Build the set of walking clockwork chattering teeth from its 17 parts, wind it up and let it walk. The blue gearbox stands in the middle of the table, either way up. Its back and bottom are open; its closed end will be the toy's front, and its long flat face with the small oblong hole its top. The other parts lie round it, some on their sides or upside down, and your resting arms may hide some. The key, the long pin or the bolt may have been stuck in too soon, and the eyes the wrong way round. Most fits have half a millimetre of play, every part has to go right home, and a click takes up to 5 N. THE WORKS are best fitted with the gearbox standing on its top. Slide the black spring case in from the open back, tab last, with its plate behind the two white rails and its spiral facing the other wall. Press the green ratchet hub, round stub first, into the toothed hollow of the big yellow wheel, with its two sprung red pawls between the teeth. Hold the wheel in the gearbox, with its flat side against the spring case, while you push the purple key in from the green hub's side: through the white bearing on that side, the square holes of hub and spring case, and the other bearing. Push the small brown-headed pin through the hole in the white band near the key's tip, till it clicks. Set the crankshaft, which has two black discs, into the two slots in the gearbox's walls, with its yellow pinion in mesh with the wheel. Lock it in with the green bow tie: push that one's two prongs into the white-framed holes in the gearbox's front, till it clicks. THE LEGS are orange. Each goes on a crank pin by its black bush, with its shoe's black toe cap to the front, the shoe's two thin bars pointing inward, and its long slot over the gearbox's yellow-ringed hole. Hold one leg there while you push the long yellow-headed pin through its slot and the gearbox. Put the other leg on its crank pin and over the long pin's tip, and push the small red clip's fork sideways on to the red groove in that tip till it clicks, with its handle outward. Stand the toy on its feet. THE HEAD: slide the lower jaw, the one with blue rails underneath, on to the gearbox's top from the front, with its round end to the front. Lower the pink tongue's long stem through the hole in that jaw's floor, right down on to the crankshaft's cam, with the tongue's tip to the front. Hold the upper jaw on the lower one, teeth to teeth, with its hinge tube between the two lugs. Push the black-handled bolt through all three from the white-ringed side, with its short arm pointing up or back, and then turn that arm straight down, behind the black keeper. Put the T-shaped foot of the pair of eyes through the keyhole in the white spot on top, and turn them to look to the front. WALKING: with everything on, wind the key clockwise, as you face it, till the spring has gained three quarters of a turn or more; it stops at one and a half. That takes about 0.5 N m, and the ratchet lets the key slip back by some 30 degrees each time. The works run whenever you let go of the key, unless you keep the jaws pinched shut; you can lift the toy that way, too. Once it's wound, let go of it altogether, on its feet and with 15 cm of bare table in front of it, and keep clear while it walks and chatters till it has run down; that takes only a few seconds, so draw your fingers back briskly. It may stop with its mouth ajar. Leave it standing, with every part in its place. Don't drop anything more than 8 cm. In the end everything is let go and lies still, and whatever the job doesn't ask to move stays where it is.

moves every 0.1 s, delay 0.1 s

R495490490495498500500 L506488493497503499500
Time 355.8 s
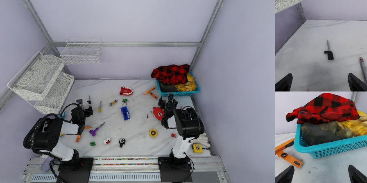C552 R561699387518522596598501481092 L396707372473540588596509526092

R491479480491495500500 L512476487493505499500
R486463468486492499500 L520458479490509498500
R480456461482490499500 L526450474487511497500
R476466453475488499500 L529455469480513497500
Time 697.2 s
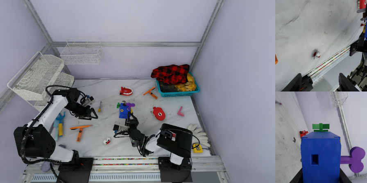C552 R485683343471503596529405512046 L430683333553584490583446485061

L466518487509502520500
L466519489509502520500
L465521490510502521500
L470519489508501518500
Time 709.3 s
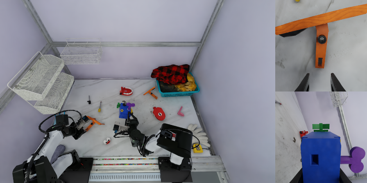C552 R485683343471503596529405512046 L406715328526587542575509435034

L506496503519511488500
L505495504518510489500
L501497501516507488500
L503498500514507490500
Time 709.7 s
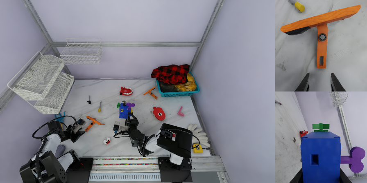C552 R485683343471503596529405512046 L404716328537577553573511433034

L505498499514507490500
L504497499514507490500
L503497498514506489500
L504497499512506491500
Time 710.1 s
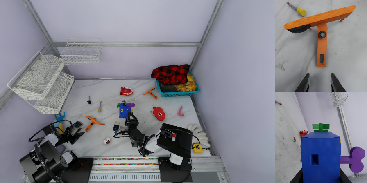C552 R485683343471503596529405512046 L403717326545568558572510432034

L506495500510505494500
L507493502508504496500
L506493502506502496500
L505495501504501495500
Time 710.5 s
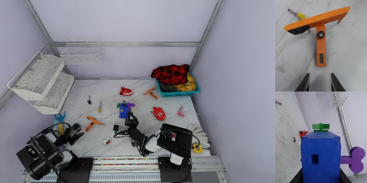C552 R485683343471503596529405512046 L403717326549563560570513430034

L505495500503500495500
L505497500501500495500
L504498499500500496500
L503499499
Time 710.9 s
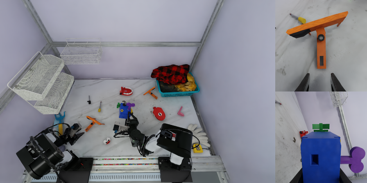C552 R485683343471503596529405512046 L403716327551559562570514430034

L502500499
hold
hold
hold
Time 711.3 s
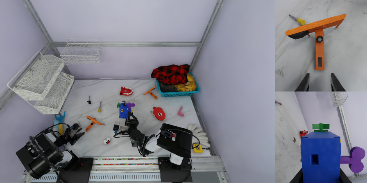C552 R485683343471503596529405512046 L404716326552559562570512429034

L504505506500500501515
L508509511500500501515
L508509511500500501509
L504509513
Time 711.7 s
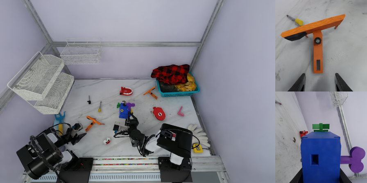C552 R485683343471503596529405512046 L407717327554558561569511428048

L499508514500497502500
L500509513500497503500
L500509512500497503500
L498509511500497504500
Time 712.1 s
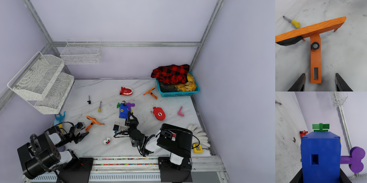C552 R485683343471503596529405512046 L410719330555557560569510428048

L497509511500497504500
L497509511500497504500
L497508510500497505500
L495507508500497505500
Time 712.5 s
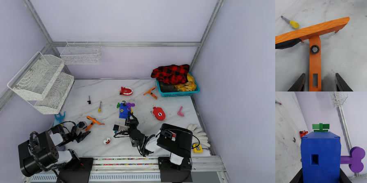C552 R485683343471503596529405512046 L411721332556557560569509428048

L493505507500497505500
L492504505500497505500
L493504504500498505500
L494504503500498505500
